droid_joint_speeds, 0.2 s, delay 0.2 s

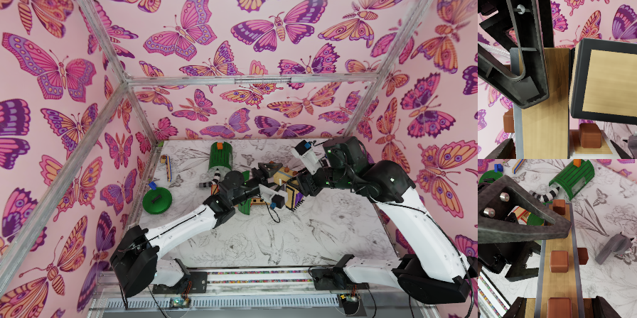R joints 37 73 100 -73 -7 -1, 236 -110 359, 48 51 -72, 66 -74 -9, 55. L joints -48 80 54 27 16 71, 270 -68 325, 43 -90 2, -30 -16 -94, 74. Camera -105 73 888, 62 0 -78, -2 -100 -1

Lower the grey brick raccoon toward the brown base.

[0.00, 0.01, -0.07, 0.08, 0.00, 0.00, 0.41, 0.00, 0.00, 0.00, 0.00, 0.00, 0.00, 0.65]
